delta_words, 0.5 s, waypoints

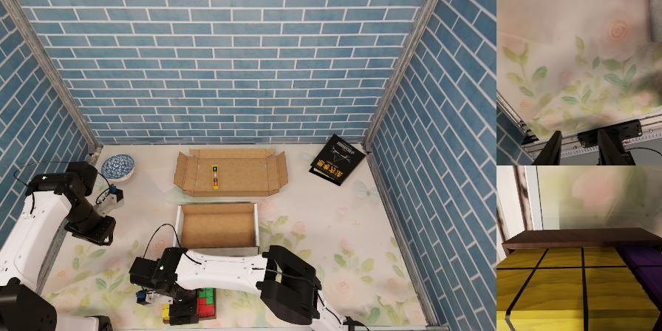R -153 829 212, 0 100 -1, -8 1 100, 81. L -385 725 344, 0 100 1, 95 0 -32, 36. Camera 895, 0 77 64, 100 0 0

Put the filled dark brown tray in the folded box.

R right 58 up 64 away 113 cw 44 close 11 L right 0 tipaway 0
